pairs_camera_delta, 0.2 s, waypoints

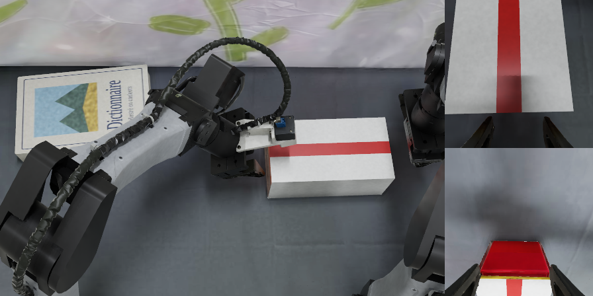R 316 -11 920, 7 39 92, 5 92 -39, 75. L 59 16 944, 59 31 74, 1 92 -39, 53. Camera 954, 0 -39 -92

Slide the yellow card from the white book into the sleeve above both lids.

R: position x=+12 y=-11 z=-36 rotation rx=-0.2 ry=+0.9 rz=+0.2 grip=+1 | L: position x=-39 y=-15 z=-48 rotation rx=-0.3 ry=-2.4 rz=+0.3 grip=+1
